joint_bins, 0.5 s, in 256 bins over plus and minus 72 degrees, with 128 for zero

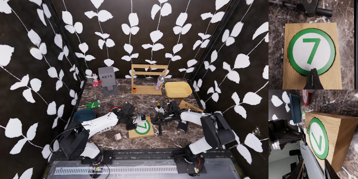R joints 17 89 37 -19 -64 21, 210 -85 89, -11 90 -42, 5 -42 -91, 36. L joints -43 81 48 -30 19 36, 191 43 84, 6 -53 -85, -99 -11 0, 0. Camera -131 74 873, 64 -2 -77, -1 -100 1

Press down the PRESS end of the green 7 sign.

128 128 128 128 128 128 96 129 133 120 142 128 127 0
